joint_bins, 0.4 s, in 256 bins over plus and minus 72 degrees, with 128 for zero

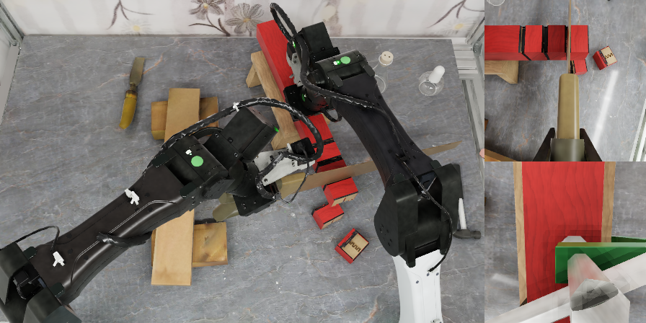R joints 21 130 122 -62 1 2, 487 -117 124, 31 11 -94, 33 -94 0, 50. L joints -48 102 95 -54 13 21, 276 -43 206, 16 -50 -85, -95 -32 1, 24. Camera -1 -1 958, 40 1 -92, 1 -100 -1

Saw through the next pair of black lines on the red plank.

128 128 128 128 128 128 24 141 100 102 112 134 145 0
